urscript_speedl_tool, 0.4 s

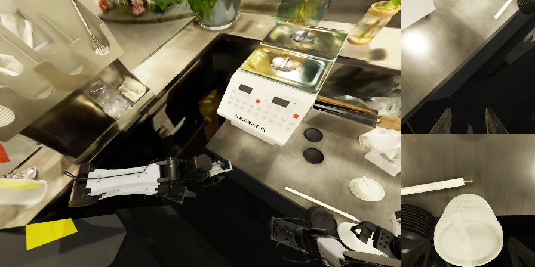R 499 649 -120, 5 100 7, 80 0 -60, 94. L 0 600 112, 68 72 10, 14 0 -99, 42. Camera 729, -13 88 46, 99 15 0

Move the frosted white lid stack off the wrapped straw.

speedl(in_tool([-0.002, 0.000, 0.024, 0.00, 0.00, 0.00]), a=5) # right
rq_move(0) # right
speedl(in_tool([0.000, 0.000, 0.000, 0.00, 0.00, 0.00]), a=5) # left
rq_move(141) # left
